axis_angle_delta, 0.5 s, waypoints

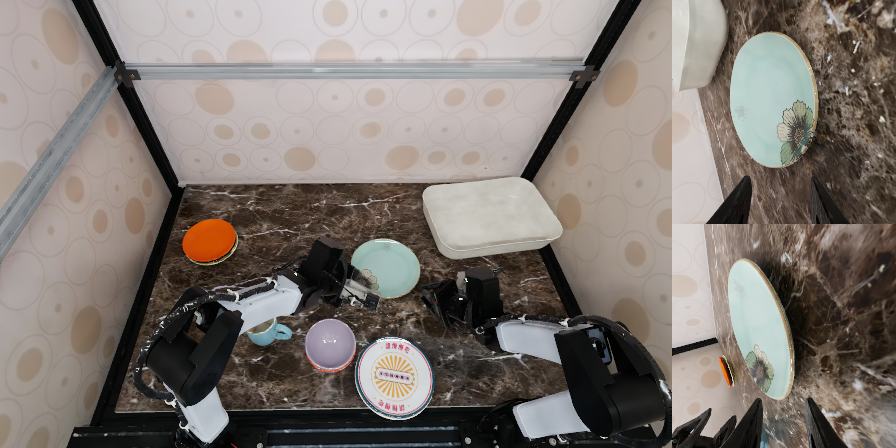R 325 -171 57, 63 51 -58, -46 -36 -81, 31. L 342 7 95, 44 -58 -69, -64 34 -69, 40. Camera -116 67 894, 62 -2 -78, -2 -100 1

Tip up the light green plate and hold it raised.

right position: 0.0 0.0 0.0; rotation: -0.88 -0.47 -0.10 0.1; gripper: 3.0
left position: 0.1 -0.4 0.3; rotation: 0.25 -0.24 -0.94 0.5
